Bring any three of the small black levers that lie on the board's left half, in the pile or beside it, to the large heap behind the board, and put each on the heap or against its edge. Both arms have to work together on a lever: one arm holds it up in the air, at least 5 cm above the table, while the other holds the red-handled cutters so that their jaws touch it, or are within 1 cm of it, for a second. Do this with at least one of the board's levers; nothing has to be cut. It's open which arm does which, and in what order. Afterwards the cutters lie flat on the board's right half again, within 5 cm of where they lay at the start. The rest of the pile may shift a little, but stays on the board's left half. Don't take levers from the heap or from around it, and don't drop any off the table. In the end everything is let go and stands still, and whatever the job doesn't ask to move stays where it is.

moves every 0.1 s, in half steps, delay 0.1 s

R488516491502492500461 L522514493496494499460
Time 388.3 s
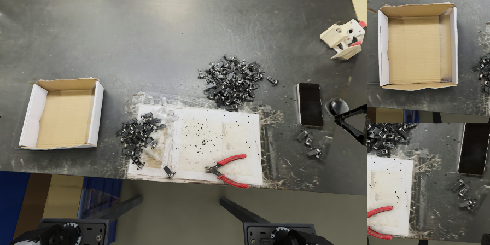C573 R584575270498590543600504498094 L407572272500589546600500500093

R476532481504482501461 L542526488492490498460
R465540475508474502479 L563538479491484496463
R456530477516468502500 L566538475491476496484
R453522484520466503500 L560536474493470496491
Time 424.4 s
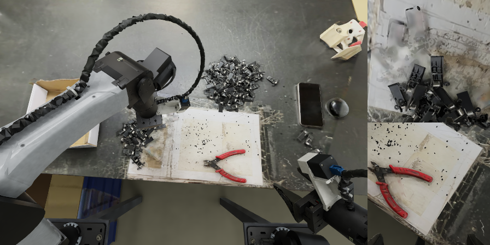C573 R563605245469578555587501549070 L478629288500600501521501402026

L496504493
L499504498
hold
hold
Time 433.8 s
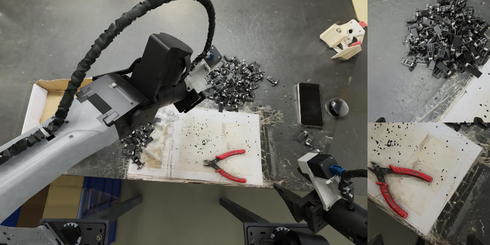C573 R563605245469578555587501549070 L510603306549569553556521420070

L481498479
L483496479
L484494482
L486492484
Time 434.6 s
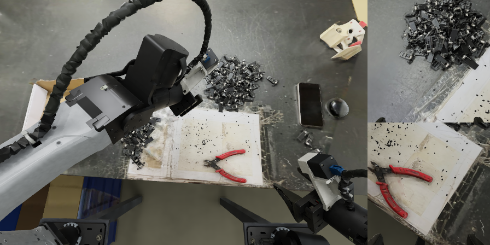C573 R563605245469578555587501549070 L508602303548571552556521420070

L500506500
hold
hold
hold
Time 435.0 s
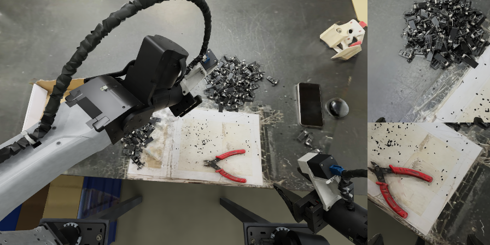C573 R563605245469578555587501549070 L508602303547572551556521420070

hold
hold
hold
hold
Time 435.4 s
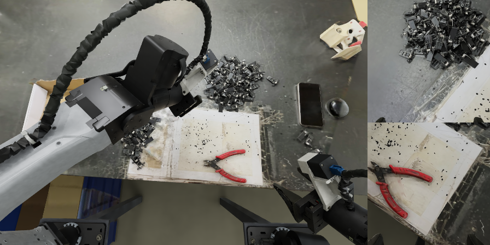C573 R563605245469578555587501549070 L508602303547572551556521420070

hold
hold
hold
hold
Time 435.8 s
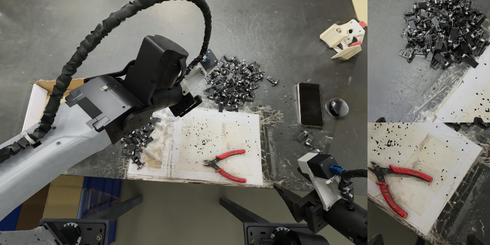C573 R563605245469578555587501549070 L508602303547572551556521420070

hold
hold
hold
hold
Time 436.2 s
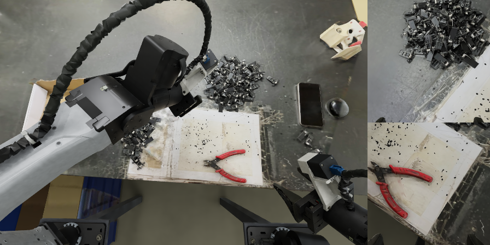C573 R563605245469578555587501549070 L508602303547572551556521420070

done
